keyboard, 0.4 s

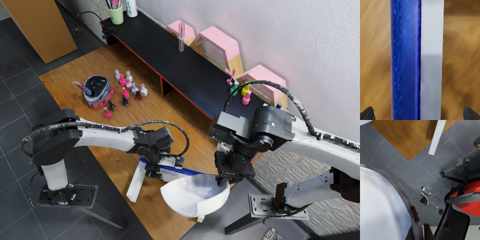R 125 605 175, -28 90 -33, 96 27 -5, 10. L -56 849 305, 35 93 -11, -25 -3 -97, 92. Camera 965, 1 84 54, 100 -1 0

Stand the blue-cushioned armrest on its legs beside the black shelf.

R> x10 L> d13 f24 l1
